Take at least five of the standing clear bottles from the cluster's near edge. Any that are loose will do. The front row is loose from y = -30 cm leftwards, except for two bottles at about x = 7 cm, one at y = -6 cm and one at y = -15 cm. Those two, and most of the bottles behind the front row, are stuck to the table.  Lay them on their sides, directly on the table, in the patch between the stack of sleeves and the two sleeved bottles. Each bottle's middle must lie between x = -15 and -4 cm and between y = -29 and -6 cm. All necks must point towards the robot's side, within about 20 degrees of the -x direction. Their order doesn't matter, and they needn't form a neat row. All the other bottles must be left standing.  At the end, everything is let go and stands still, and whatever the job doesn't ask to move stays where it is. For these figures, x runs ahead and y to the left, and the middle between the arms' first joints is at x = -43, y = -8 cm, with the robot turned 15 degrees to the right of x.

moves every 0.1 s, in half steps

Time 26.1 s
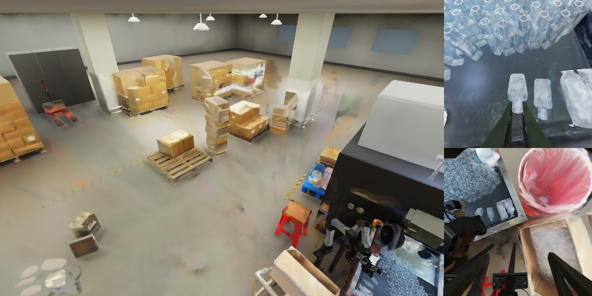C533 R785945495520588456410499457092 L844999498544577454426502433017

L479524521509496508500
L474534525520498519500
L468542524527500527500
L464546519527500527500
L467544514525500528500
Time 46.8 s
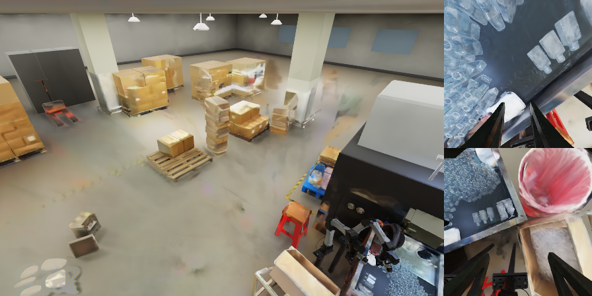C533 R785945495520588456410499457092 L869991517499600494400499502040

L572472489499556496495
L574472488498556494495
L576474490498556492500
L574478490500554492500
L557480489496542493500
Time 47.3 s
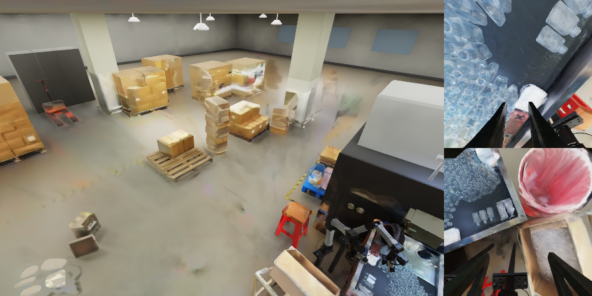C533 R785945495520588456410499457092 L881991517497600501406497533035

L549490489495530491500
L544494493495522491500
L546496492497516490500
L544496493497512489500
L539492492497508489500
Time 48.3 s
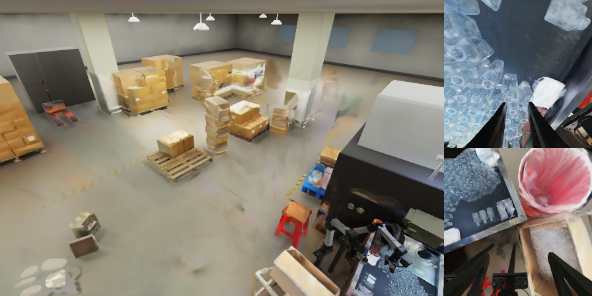C533 R785945495520588456410499457092 L889996519498600506413495549035

L528484489493502490500
L523480487493500490500
L523480487491500490500
L523480485491498492500
L521480487491498492500
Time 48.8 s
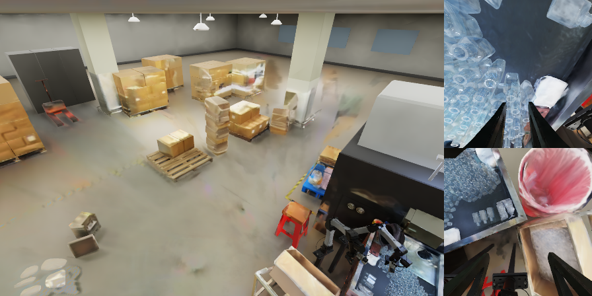C533 R785945495520588456410499457092 L891995518500600506413497550035

L517482488493498492500
L513490494496498495500
L507490496
L503494497
L502496499
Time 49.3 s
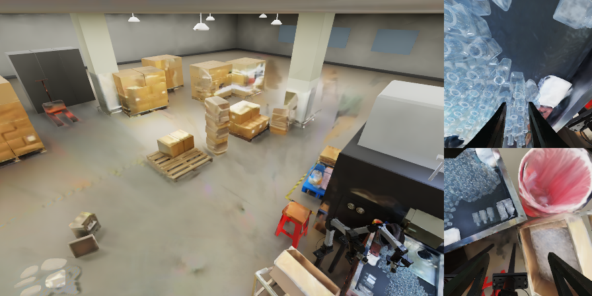C533 R785945495520588456410499457092 L893994517502600504413500549035

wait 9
L497504503
L495512506
L494520508
L491526517
L491524517
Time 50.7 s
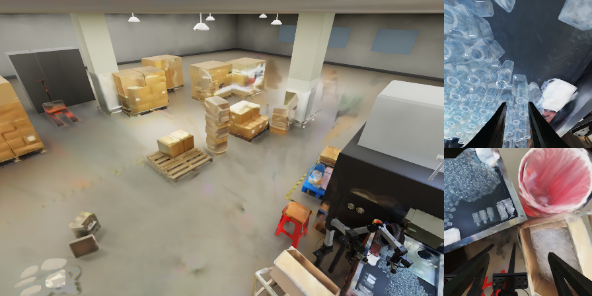C533 R785945495520588456410499457092 L893997516503600502413502549035

L490520516
L491518513
L493518512
L493518512
L495520510
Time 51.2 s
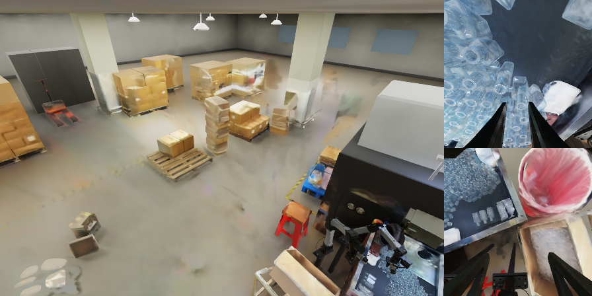C533 R785945495520588456410499457092 L893999516503600501413502549035

L493518512
L491518513
L492516515505500503500
L492516515505500503500
L490516516506500505500
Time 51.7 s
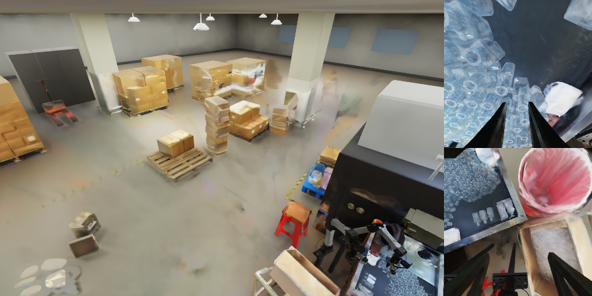C533 R785945495520588456410499457092 L893999516504600501413503549035

L492514515506500505500
L493510511
L494506508
L495502506
hold
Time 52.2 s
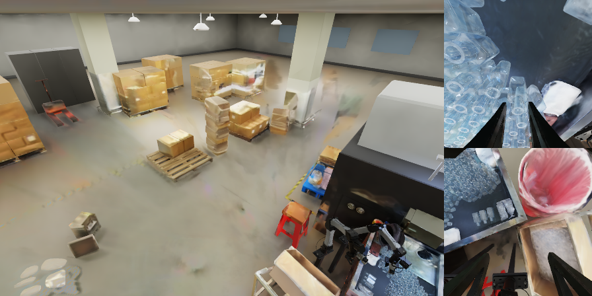C533 R785945495520588456410499457092 L893999518502600503413500549035

hold
hold
hold
hold
hold
L500498500499500498495
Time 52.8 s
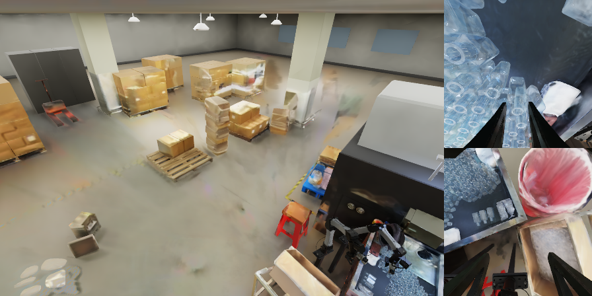C533 R785945495520588456410499457092 L892999518502600503413500549034

L500498500499500498495
L500498500499500498490
L501500498500500500490
L502500499502500499490
L501500498502502499490
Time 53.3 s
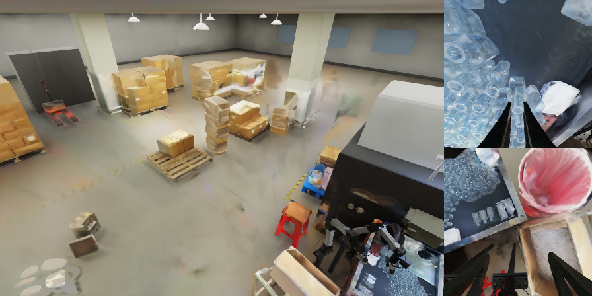C533 R785945495520588456410499457092 L892999518502600503413500549018

L501500498499502498491
L503500495499500498492
L501500498500500500492
L501500498500500500495
L501500498499500498495
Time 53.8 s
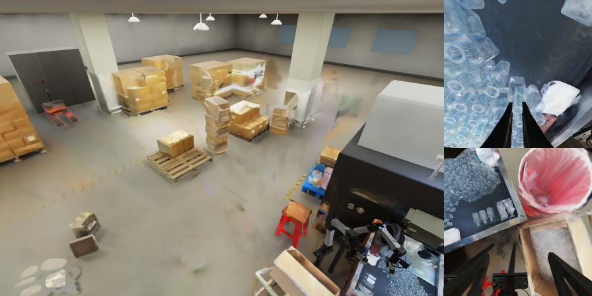C533 R785945495520588456410499457092 L892999518502600503413500549016

L500490494499500498505
L498480494
L480470489494496502500
L461466489490492503500
L449470490483480507500
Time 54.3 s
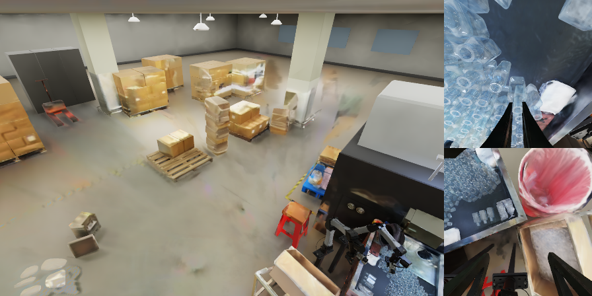C533 R785945495520588456410499457092 L891998517502600501412501547016

L438474489478468511500
L441488493477458513500
L444500496480454516500
L448504499480452516500
L449502499479450515500
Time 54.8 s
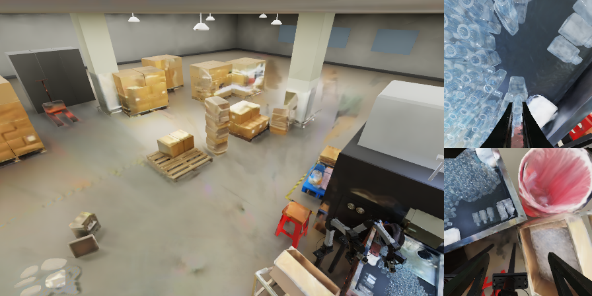C533 R785945495520588456410499457092 L883995515501599484403505523016

L449500499479450513500
L451502498481450512500
L452506502480450510500
L457508503480450508500
L460510506481450506500
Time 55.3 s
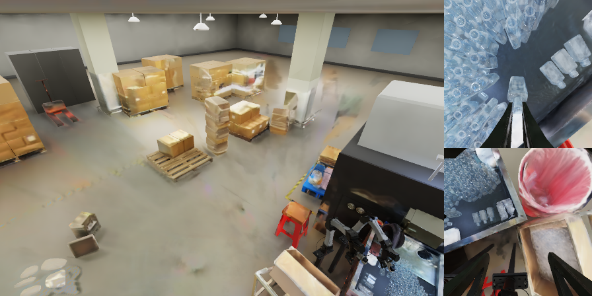C533 R785945495520588456410499457092 L874995512505594467400503494016

L465512508480448504500
L467516510479448500500
L472518512480446498500
L477520513480446496506
L481522514479446492500
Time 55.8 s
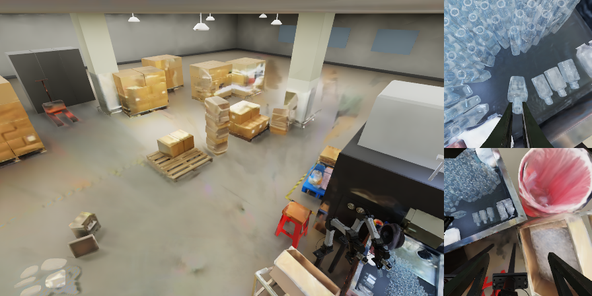C533 R785945495520588456410499457092 L866997511516587454406500466016

L482522516480446489508
L484522515479446487500
L488522516478446484500
L491524517478444482500
L495538525488454487500
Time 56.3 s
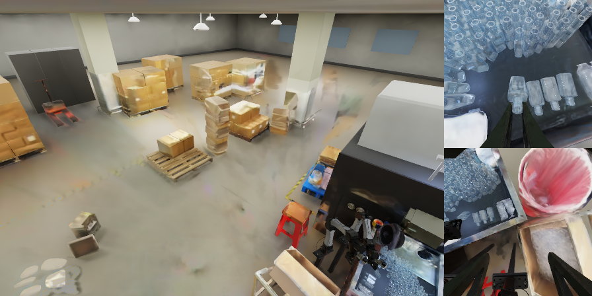C533 R785945495520588456410499457092 L859999511536578448418499442016

L498552528497464490500
L496564537516476504500
L489564539525486515500
L484558530529492520500
L478562523532496524500
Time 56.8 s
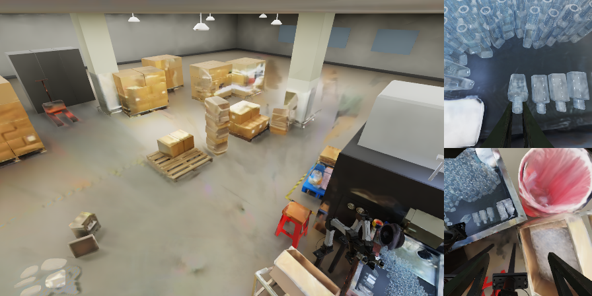C533 R785945495520588456410499457092 L857999515539582458426500432016

L478566523532498524500
L480564523525500522500
L478572523525502522500
L475578526530504522500
L478574523530502522500
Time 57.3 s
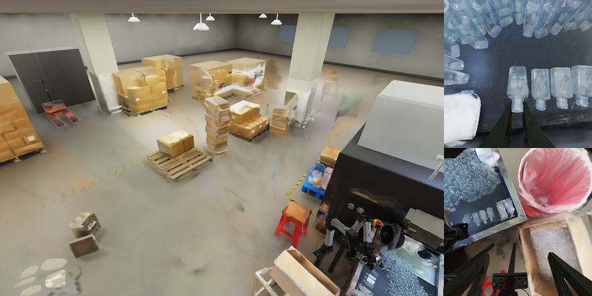C533 R785945495520588456410499457092 L855999515534588465427501432017

L482568522527502521500
L484566522525502520500
L485558519524502518500
L488548516519500513500
L491540513514500511500
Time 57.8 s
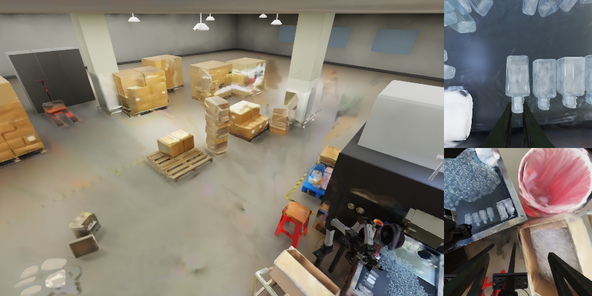C533 R785945495520588456410499457092 L853999516527593473427501432017

L493534512511500507500
L495530512511500507500
L495528512510500505500
L495528512510500505500
L497524509509500503500
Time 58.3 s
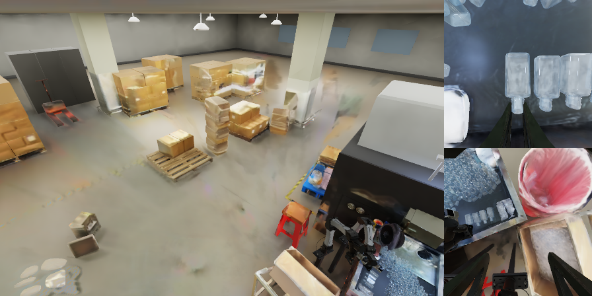C533 R785945495520588456410499457092 L853999517525594475427502432017

L497518509507500504500
L500510506
hold
hold
hold
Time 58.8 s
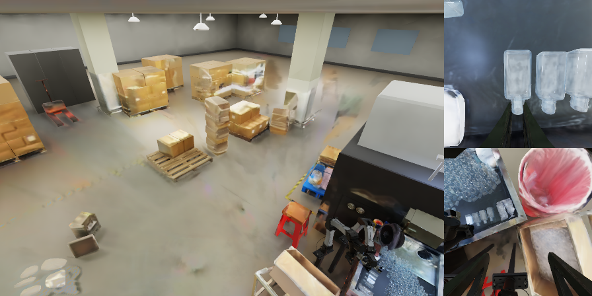C533 R785945495520588456410499457092 L853999517523595477427501432017

hold
L501498502499500498524
L501498502499500498524
L503496497497500497512
L501496498
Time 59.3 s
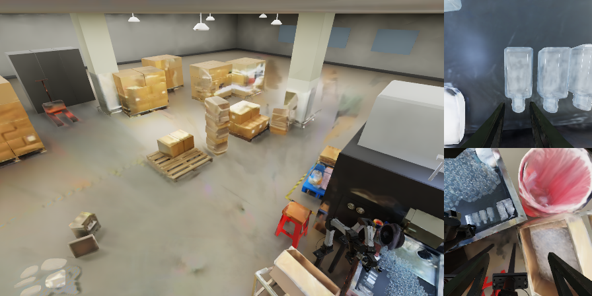C533 R785945495520588456410499457092 L852999518522595479427502432040

L501496498
L501496498
L499486498
L498474499
L497462497
L493448492
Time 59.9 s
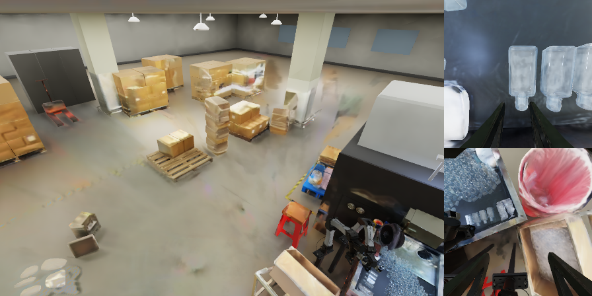C533 R785945495520588456410499457092 L853999520523596482427505432040

L492426486492502500500
L492408480490502501500
L513388467491498505500
L532378461492496509500
L562382456496494514500
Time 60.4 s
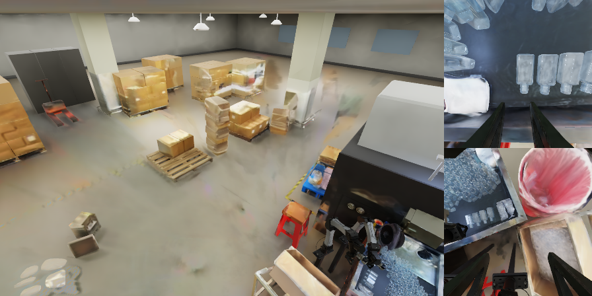C533 R785945495520588456410499457092 L854999520523597487428507431040

L585392456501494518500
L587420455504498520500
L579456457506502519500
L567478465510504518500
L567484467510504518495
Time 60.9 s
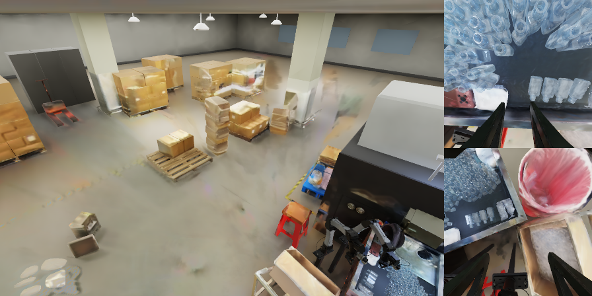C533 R785945495520588456410499457092 L872990514514599495434506425040

L572484462505502517495
L569488465505502517500
L548490473502504514500
L534502475499506511500
L527506479499506511500
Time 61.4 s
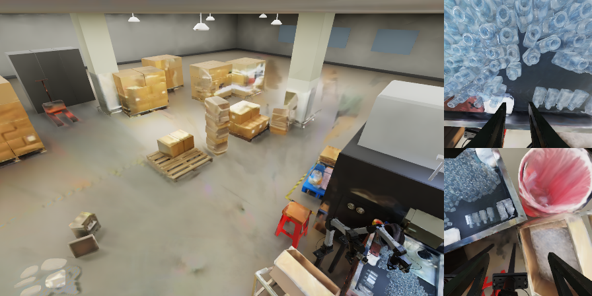C533 R785945495520588456410499457092 L886990509505600502434505425035

L528510483501504510500
L527512486500502508500
L521508487500502506500
L517504488498502507500
L517502487498502507500
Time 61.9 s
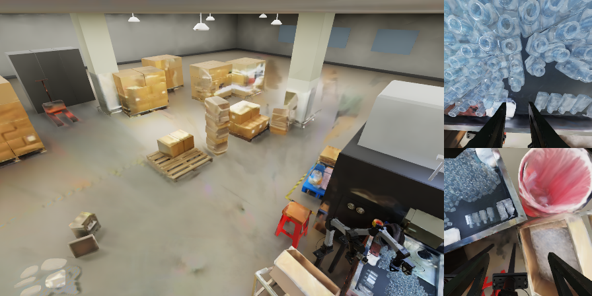C533 R785945495520588456410499457092 L891993508502600505434505425035

L517504488500502506500
L517504488
L514504490
L510500493
L507496494
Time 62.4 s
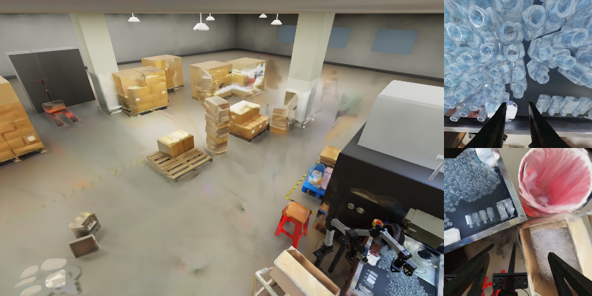C533 R785945495520588456410499457092 L893995507501600506434505425035

L506494492
L504494493
L504494493
L503496497
hold
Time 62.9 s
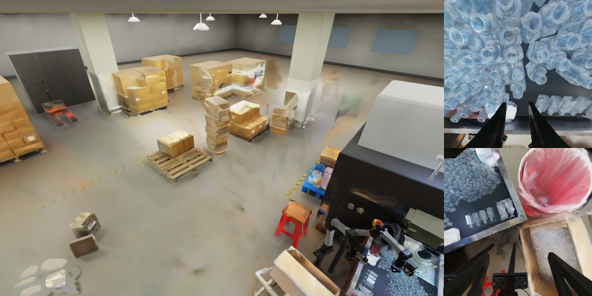C533 R785945495520588456410499457092 L893994506500600505434503425035

hold
hold
hold
L499508502
L497514505
L494522508
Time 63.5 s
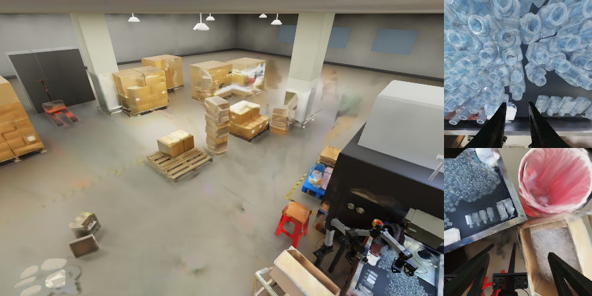C533 R785945495520588456410499457092 L893995506499600504433503425035

L493526512
L493516511
L495510510
L495508506
L495506506
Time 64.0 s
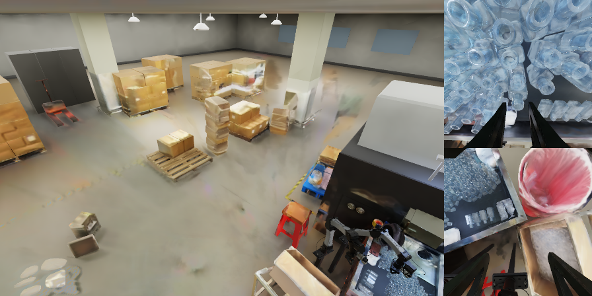C533 R785945495520588456410499457092 L893999506499600505433503425035

L497504503
L497506503
L497504503
L495504506
L495504506
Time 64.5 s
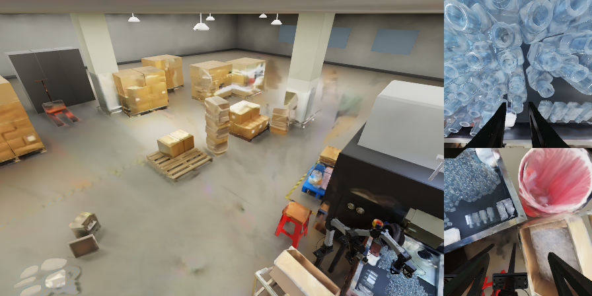C533 R785945495520588456410499457092 L894999506499600505433503425035

L495504506
L495504506
L495502506
L497496503
L498492501
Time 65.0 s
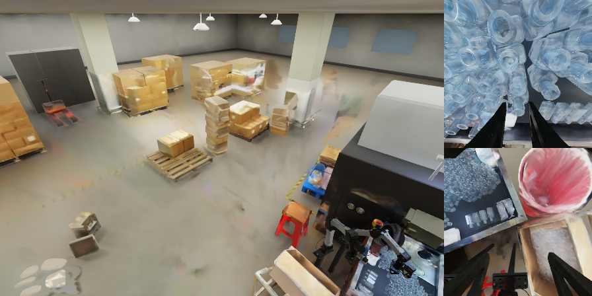C533 R785945495520588456410499457092 L893999507498600506433503425035

L499492498
L500492500
L499492498
L500490500
L499490498
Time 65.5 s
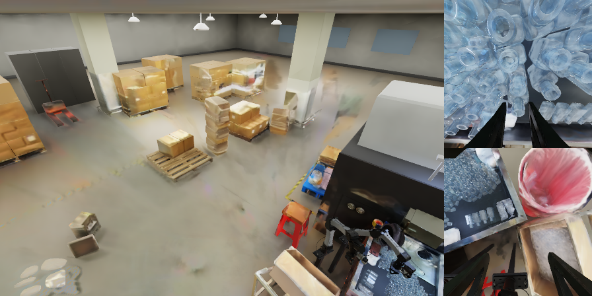C533 R785945495520588456410499457092 L893999507499600506433503425035

L499490498
L500494500
hold
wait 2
L500500500501500502495
L500500500501500502495
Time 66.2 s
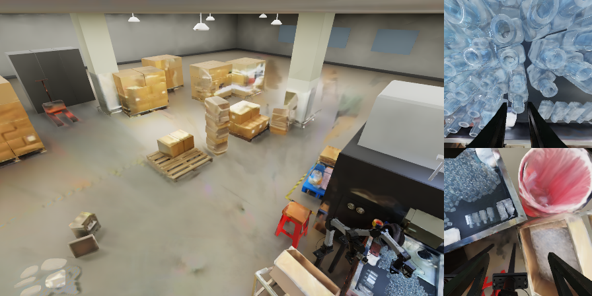C533 R785945495520588456410499457092 L893999507499600505433503425032

L499500498500500500490
L499500498500500500490
L499500498500500500490
L501500498500500500490
L501500498500500500491
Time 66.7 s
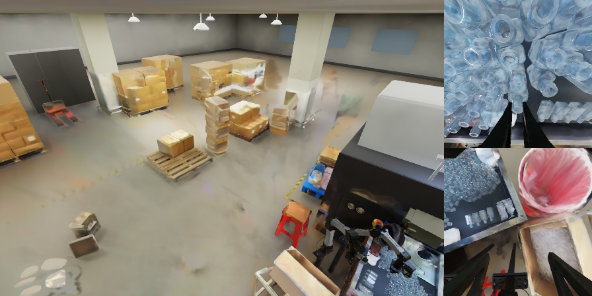C533 R785945495520588456410499457092 L893999507499600505433503425016

L501500498500500500492
L501500498500500500492
L501500498500500500495
L499502498500500500495
L500492500500500500505
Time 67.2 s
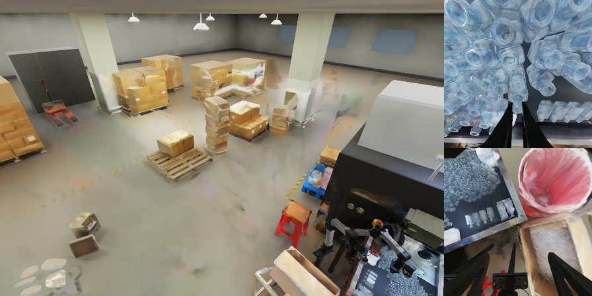C533 R785945495520588456410499457092 L893999507499600505433503425015

L499482502
L489474518492500494500
L481472533485500486500
L463472549479500477500
L450476549474502468500
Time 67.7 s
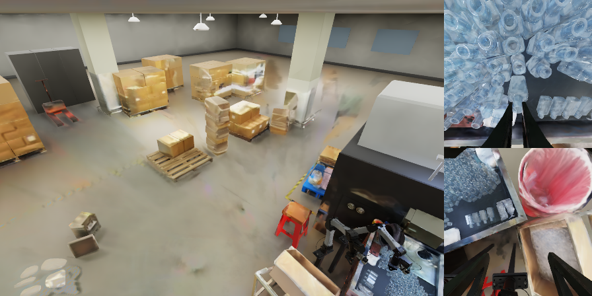C533 R785945495520588456410499457092 L890996510506600492433499426015

L442492545475504466500
L444506542479504465500
L451518540479502465507
L456524540478500463500
L461528543476500463500
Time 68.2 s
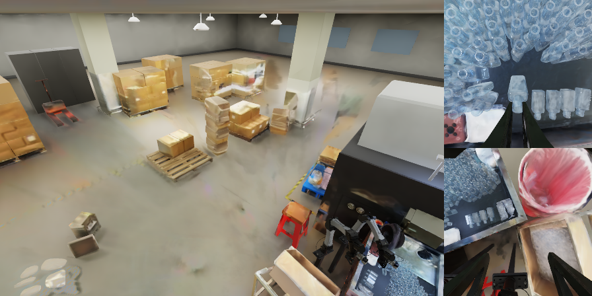C533 R785945495520588456410499457092 L876996513527591467427496431016

L465530544476498461500
L468538547476496463509
L471544549476496463500
L481552549490494474500
L492556548504492484500
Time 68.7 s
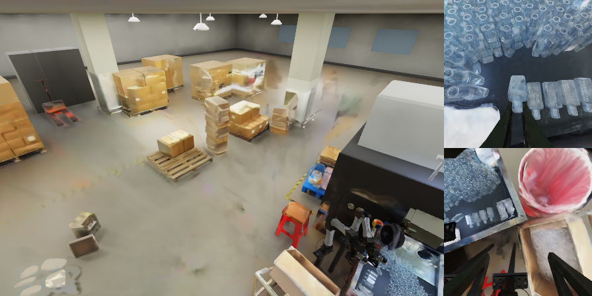C533 R785945495520588456410499457092 L866999519540577450424497435016

L494552543517492501500
L489554541527492513500
L491544532523494514500
L487550525524498518500
L483560526529500520500
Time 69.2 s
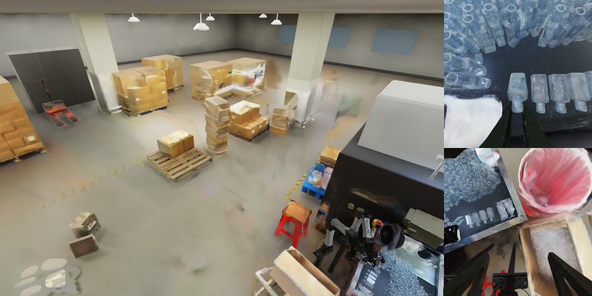C533 R785945495520588456410499457092 L865999522539582458427500432017

L481566527530500524500
L483564526525500522500
L481568529525502522500
L483566526525500520500
L485558521524500518500
